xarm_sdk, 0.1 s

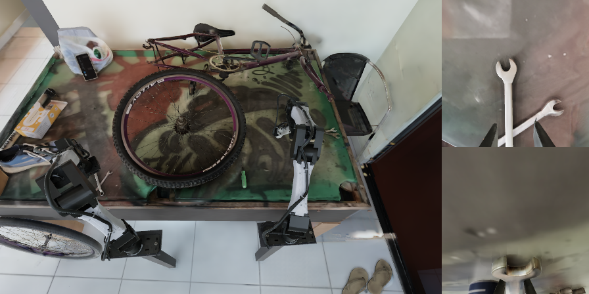R 470 -471 15, -4 -38 -92, 98 -18 3, 14. L 321 526 62, 26 13 -96, 46 -89 0, 31. Camera -171 -30 978, 54 -3 -84, -7 -100 -1
right.set_servo_cartesian([469.6, -470.6, 14.6, 178.2, 22.6, 78.7])
right.set_gripper_position(125)
left.set_servo_cartesian([320.8, 526.1, 62.0, -179.9, -16.9, 27.0])
left.set_gripper_position(285)

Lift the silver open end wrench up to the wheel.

right.set_servo_cartesian([490.8, -441.1, 40.6, 174.4, 22.5, 76.7])
right.set_gripper_position(0)
left.set_servo_cartesian([305.7, 527.4, 37.1, -180.4, -14.8, 26.7])
left.set_gripper_position(287)
